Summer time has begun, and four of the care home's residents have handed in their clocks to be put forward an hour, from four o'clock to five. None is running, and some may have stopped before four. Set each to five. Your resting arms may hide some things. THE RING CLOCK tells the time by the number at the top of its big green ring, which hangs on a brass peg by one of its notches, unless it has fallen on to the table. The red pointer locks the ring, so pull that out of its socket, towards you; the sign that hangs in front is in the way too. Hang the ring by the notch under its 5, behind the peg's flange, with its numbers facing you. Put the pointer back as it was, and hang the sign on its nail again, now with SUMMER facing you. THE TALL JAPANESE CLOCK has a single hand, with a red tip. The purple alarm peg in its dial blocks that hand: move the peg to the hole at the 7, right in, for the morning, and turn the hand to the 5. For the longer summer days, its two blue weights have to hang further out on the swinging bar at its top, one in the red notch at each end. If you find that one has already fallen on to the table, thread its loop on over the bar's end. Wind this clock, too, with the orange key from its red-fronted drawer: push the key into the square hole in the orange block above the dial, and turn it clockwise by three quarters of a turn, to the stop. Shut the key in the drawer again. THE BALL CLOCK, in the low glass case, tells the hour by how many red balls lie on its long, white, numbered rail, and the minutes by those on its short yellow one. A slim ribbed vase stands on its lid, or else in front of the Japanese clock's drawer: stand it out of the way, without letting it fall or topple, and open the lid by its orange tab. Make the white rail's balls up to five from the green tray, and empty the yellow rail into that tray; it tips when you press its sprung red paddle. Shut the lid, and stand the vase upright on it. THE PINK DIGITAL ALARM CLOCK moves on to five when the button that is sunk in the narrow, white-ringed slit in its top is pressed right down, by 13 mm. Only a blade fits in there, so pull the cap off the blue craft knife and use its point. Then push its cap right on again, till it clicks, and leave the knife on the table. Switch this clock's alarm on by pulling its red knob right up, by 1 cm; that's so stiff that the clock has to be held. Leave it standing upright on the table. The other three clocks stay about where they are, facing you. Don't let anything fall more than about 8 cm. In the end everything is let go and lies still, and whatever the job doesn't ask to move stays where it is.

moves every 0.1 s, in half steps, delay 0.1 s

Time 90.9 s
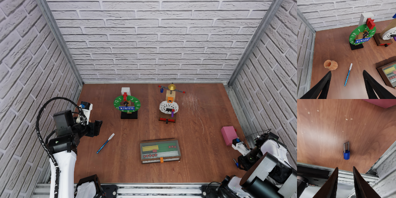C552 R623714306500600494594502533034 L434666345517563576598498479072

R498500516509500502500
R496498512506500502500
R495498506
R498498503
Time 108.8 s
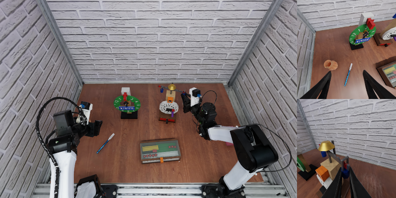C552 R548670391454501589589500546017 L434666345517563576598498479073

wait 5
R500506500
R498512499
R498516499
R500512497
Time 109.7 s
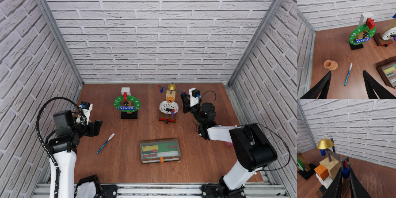C552 R548673392454503589589500546017 L434666345517563576598498479073

R501504496
R501502496
R502504494
R501504493
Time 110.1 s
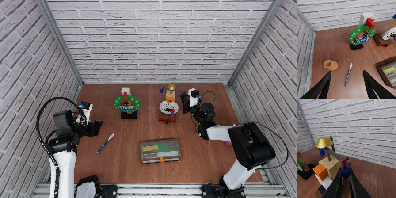C552 R548673392454502589589500546017 L434666345517563576598498479073

R501504493
R501504493
R501504493
R501504496
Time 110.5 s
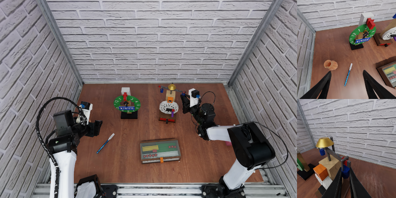C552 R548673392454502589589500546017 L434666345517563576598498479073

hold
hold
hold
R500502500498500499515
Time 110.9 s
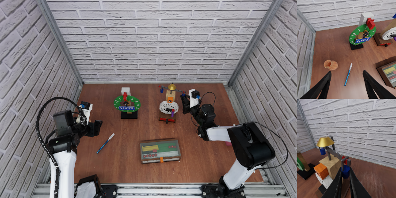C552 R548673391454501589589500546017 L434666345517563576598498479073

R500502500498500499515
R500502500498500499510
hold
hold
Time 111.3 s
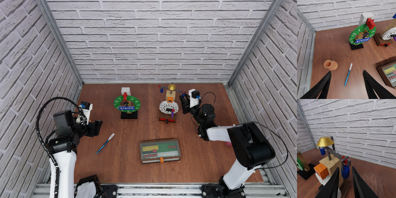C552 R548673391454501589589500546030 L434666345517563576598498479073

hold
R509500482
R517498465
R517492450498502499500
R511476447502506501500
R491470450499516502500
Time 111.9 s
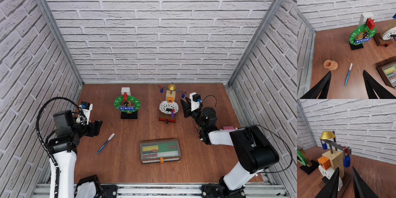C552 R550674385455504589589500545030 L434666345517563576598498479073

R473478451493526502500
R458486462486540502500
R460492476480554500500
R467498500476564499500
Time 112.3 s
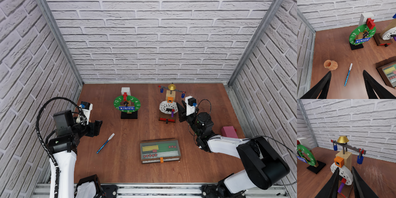C552 R538672376462508592592501538030 L434666345517563576598498479073

R474488517477570500500
R480490525477572500500
R480506522473572499500
R477514520471572498500
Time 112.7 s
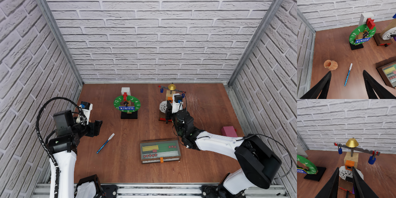C552 R527667378487517598599504513030 L434666345517563576598498479073

R474512517472570496500
R476512527474568495500
R485514532475562493500
R501520524479552491500
